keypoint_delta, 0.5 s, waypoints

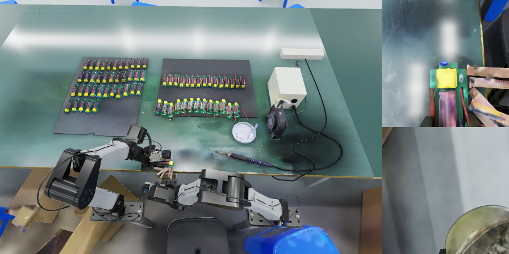R -130 1003 247, -34 77 54, 17 -51 84, 7. L -132 897 312, 60 80 -1, -4 2 -100, 28. Camera 911, -1 88 48, 100 1 0

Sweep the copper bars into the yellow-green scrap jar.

R500500498501496506499504494 L500505470493505528491507472
